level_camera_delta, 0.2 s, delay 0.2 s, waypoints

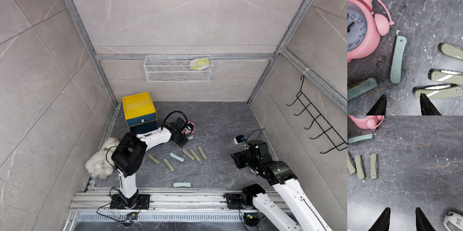R 323 707 324, -16 77 62, 97 0 26, 34. L 53 803 466, 33 90 29, 65 0 -76, 43. Camera 875, -1 76 65, 100 1 0

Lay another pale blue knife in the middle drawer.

R501501500500501500499 L518507529502519496499
